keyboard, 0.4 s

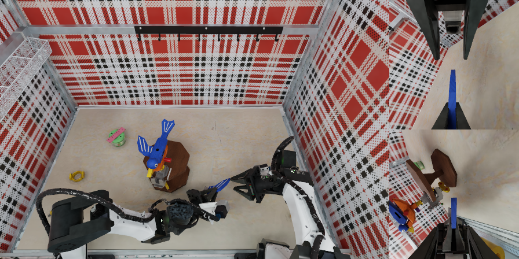R 145 716 348, -76 57 31, 34 75 -56, 36. L 74 740 332, 71 17 69, 34 77 -54, 7. Camera 876, 0 77 64, 100 -1 0

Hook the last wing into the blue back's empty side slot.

R> a14 f13 w6 j1 x1 L> x7
